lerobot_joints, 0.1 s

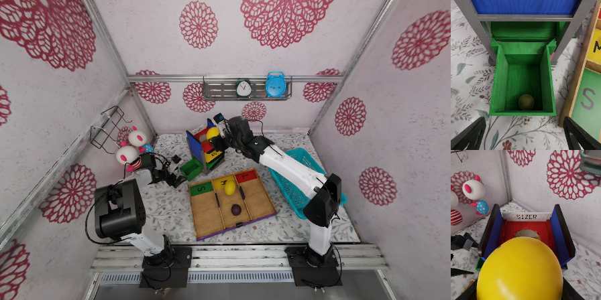R joints 42 115 111 -23 -3 1, 433 101 300, 64 63 -45, 70 -72 0, 67. L joints 17 99 54 -20 41 53, 377 307 73, 49 -53 -69, -73 -68 0, 91. Camera -61 61 800, 64 0 -77, -1 -100 0
{"right_j1.pos": 41.9, "right_j2.pos": 114.8, "right_j3.pos": 111.2, "right_j4.pos": -23.1, "right_j5.pos": -2.8, "right_j6.pos": 1.0, "right_grip.pos": 73, "left_j1.pos": 16.7, "left_j2.pos": 98.9, "left_j3.pos": 53.7, "left_j4.pos": -20.3, "left_j5.pos": 40.6, "left_j6.pos": 53.4, "left_grip.pos": 99}

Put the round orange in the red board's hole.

{"right_j1.pos": 42.0, "right_j2.pos": 125.9, "right_j3.pos": 125.6, "right_j4.pos": -25.0, "right_j5.pos": -1.3, "right_j6.pos": 1.4, "right_grip.pos": 69, "left_j1.pos": 16.7, "left_j2.pos": 98.9, "left_j3.pos": 53.7, "left_j4.pos": -20.3, "left_j5.pos": 40.6, "left_j6.pos": 53.4, "left_grip.pos": 100}
